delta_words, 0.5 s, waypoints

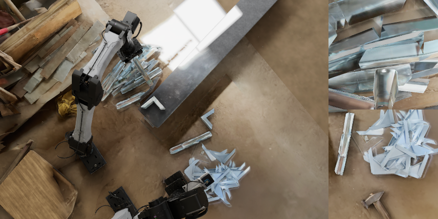R 87 979 -71, 37 89 26, 57 0 -82, 95. L -131 1182 469, 17 98 -7, 83 -10 55, 42. Camera 1319, 0 98 20, 100 0 0

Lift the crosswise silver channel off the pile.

R right 0 L right 9 down 48 near 2 tipnear 4 cw 2 tipright 3 close 1
